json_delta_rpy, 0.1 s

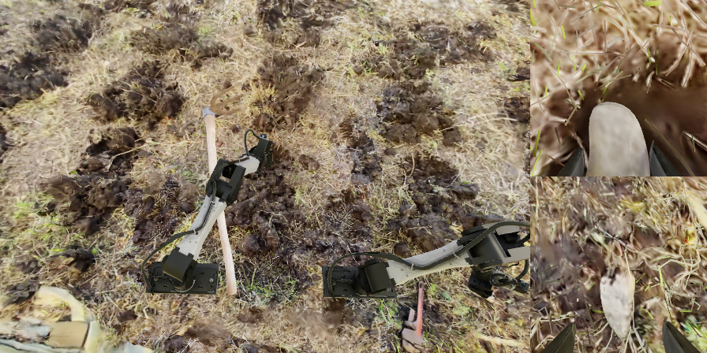R 22 -757 75, -36 -52 -78, -82 57 1, 67. L 599 51 -2, 62 -7 -78, -11 -99 0, 50. Camera -162 7 1170, 49 2 -87, 2 -100 -1

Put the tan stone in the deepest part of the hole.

{"right": {"grip": 0.72}, "left": {"position": {"x": 0.1, "y": 0.2, "z": -2.5}, "grip": 0.08}}
